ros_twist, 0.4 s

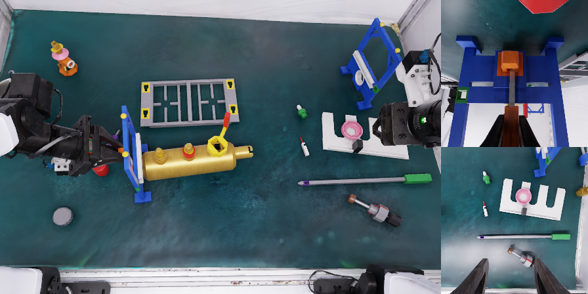R 271 -318 226, 41 0 -91, -1 -100 0, 52. L 272 192 111, 12 -73 -67, 99 15 1, 14. Camera -14 21 724, 44 -5 -90, -2 -100 5

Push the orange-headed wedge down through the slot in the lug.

right_twist: {linear: {x: 0.000, y: 0.000, z: 0.000}, angular: {x: 0.00, y: 0.00, z: 0.00}}
right_gripper: {position: 0.053}
left_twist: {linear: {x: -0.001, y: 0.000, z: 0.000}, angular: {x: 0.00, y: 0.00, z: 0.00}}
left_gripper: {position: 0.000}
